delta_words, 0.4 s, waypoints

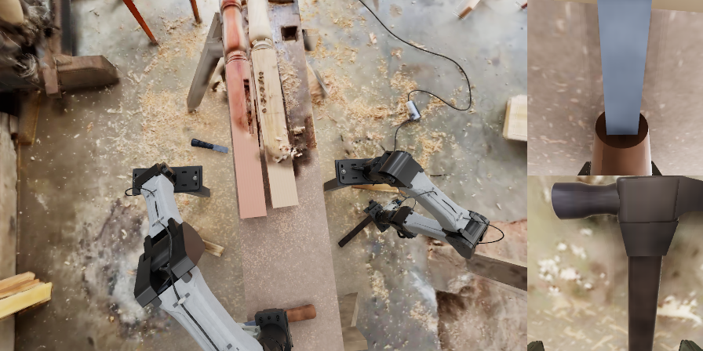R 508 1172 -19, -4 100 1, 61 4 -79, 78. L 39 663 -262, 21 98 5, -20 -1 98, 29. Camera 1257, 0 99 15, 100 0 0

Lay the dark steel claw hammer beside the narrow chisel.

R right 14 up 10 near 16 tipnear 1 ccw 2 tipright 2 open 1 L left 2 up 5 near 3 cw 1 tipright 2 close 29
